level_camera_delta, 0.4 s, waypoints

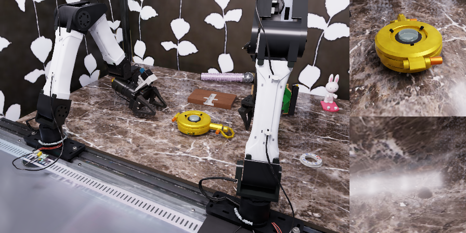R 240 466 773, -1 100 -5, 81 -2 -58, 67. L -63 488 954, 80 31 -51, -54 0 -84, 62. Camera 527, -1 48 88, 100 1 0

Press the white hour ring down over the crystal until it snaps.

R624498428505463500501 L500500500500500500501
